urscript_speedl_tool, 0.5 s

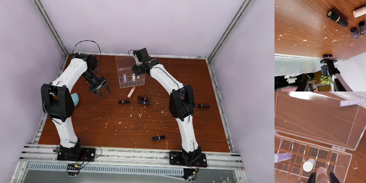R 17 774 622, -26 79 55, 90 0 43, 19. L -160 739 414, 54 78 -33, 72 -22 65, 37. Camera 898, 1 86 51, 100 -2 0

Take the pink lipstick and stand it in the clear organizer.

speedl(in_tool([-0.015, 0.000, 0.019, 0.00, 0.00, 0.00]), a=5) # right
rq_move(215) # right
speedl(in_tool([0.000, 0.000, 0.000, 0.00, 0.00, 0.00]), a=5) # left
rq_move(151) # left
